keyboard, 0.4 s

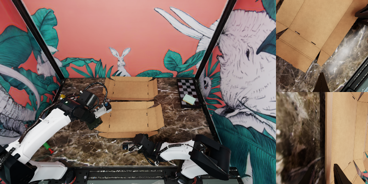R 2 838 329, -34 67 65, -3 -70 71, 31. L -205 695 358, 27 94 21, 58 1 -81, 0. Camera 870, 0 77 64, 100 0 0

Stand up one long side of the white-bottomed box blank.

R> a1 f3 w11 x1
